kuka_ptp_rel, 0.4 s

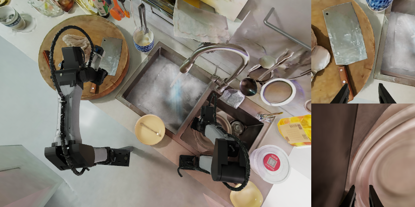R joints -2 90 22 -13 0 17, 201 -239 -56, 14 -1 -99, -34 -94 -4, 22. L joints 11 93 86 -58 15 28, 385 261 210, 46 -17 -87, -35 -94 0, 46. Camera 101 -3 952, 20 1 -98, 7 -100 0

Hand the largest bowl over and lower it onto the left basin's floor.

R: PTP_REL {A1 -0.20, A2 1.90, A3 -0.83, A4 2.76, A5 0.09, A6 -0.19}
R: GRIP(22.8)
L: GRIP(46.2)
